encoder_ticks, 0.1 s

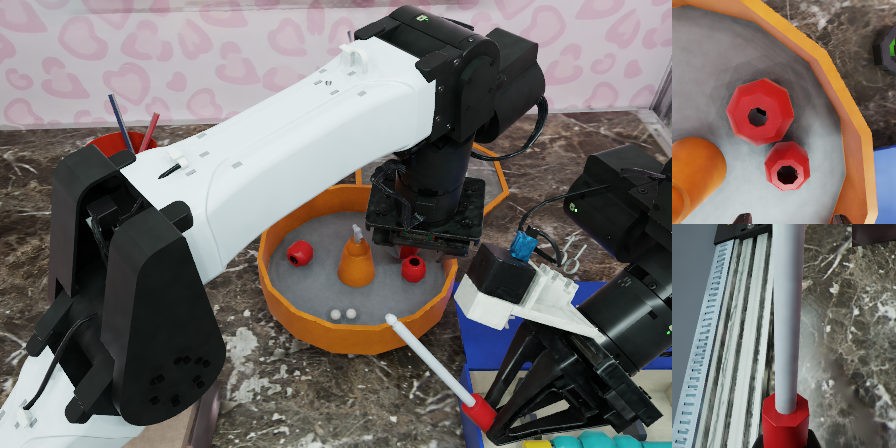R joints 19 77 51 -68 -53 -65, 139 -115 147, -31 75 -59, 91 6 -40, 15. L joints -52 145 149 -83 -9 -36, 343 -90 114, 24 -7 -97, -26 -97 0, 36. Camera -56 19 543, 71 -4 -70, -6 -100 0
2269,2924,2624,1274,1441,1305,15,1458,3695,3744,1106,1951,1639,36

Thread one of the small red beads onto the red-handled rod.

2269,2924,2624,1274,1441,1305,0,1458,3688,3729,1115,1951,1639,37
